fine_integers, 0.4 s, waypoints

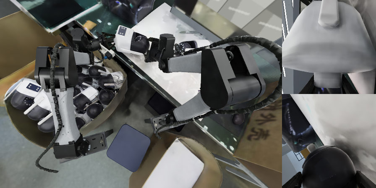R 442 -211 73, 84 16 -52, -54 27 -80, 85. L 538 -37 65, 19 -98 1, -3 -1 -100, 40. Camera 56 -6 558, 23 -18 -96, -26 -96 12
44223,-21128,7292,-13824,16766,-5906,8540,53849,-3719,6522,-2290,21244,-21477,4026

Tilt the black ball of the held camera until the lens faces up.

44249,-21048,7491,-13913,16111,-6700,8386,53067,-3925,4658,-2805,21908,-21354,2470
